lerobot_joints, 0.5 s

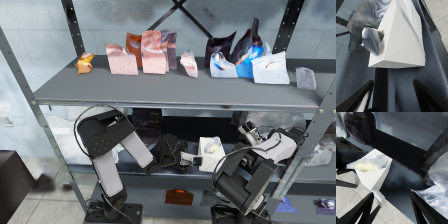R joints -48 52 37 -60 -52 -78, 206 -253 146, 69 42 -59, 56 -82 7, 76. L joints -51 88 19 44 0 63, 240 -58 73, 57 -71 -42, -58 2 -82, 83. Camera -356 14 727, 81 4 -58, 5 -100 0
{"right_j1.pos": -48.2, "right_j2.pos": 52.0, "right_j3.pos": 37.0, "right_j4.pos": -60.4, "right_j5.pos": -51.9, "right_j6.pos": -77.7, "right_grip.pos": 83, "left_j1.pos": -50.8, "left_j2.pos": 87.8, "left_j3.pos": 19.5, "left_j4.pos": 44.2, "left_j5.pos": 0.3, "left_j6.pos": 63.4, "left_grip.pos": 90}

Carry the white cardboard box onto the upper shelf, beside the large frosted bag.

{"right_j1.pos": -45.0, "right_j2.pos": 53.3, "right_j3.pos": 36.8, "right_j4.pos": -57.4, "right_j5.pos": -50.6, "right_j6.pos": -75.3, "right_grip.pos": 37, "left_j1.pos": -51.0, "left_j2.pos": 88.9, "left_j3.pos": 19.6, "left_j4.pos": 45.1, "left_j5.pos": 0.0, "left_j6.pos": 63.2, "left_grip.pos": 67}
